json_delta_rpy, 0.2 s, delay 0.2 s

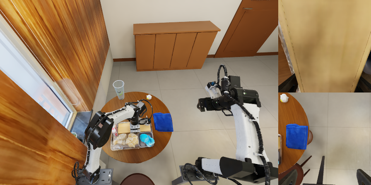R 272 -351 311, 46 2 -89, 3 -100 -1, 94. L 296 64 32, 0 0 -100, -100 -5 0, 87. Camera -100 26 871, 66 0 -75, -3 -100 -3

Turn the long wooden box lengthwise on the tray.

{"left": {"position": {"x": -0.1, "y": 0.1, "z": 22.9}}}
